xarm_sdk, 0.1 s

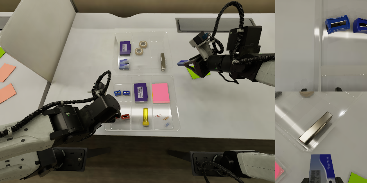R 386 -210 119, 54 50 -68, 69 -72 1, 28. L 197 130 43, 50 -9 -86, 5 -99 13, 30. Camera 58 -4 544, 40 2 -91, 3 -100 -1
right.set_servo_cartesian([386.0, -209.7, 119.4, 179.0, -47.3, 44.5])
right.set_gripper_position(257)
left.set_servo_cartesian([197.0, 129.6, 43.3, 171.4, -29.3, 7.1])
left.set_gripper_position(269)

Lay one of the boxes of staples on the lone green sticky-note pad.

right.set_servo_cartesian([397.9, -245.5, 162.1, 172.3, -60.8, 41.5])
right.set_gripper_position(0)
left.set_servo_cartesian([196.9, 129.8, 43.1, 171.4, -29.3, 7.1])
left.set_gripper_position(274)
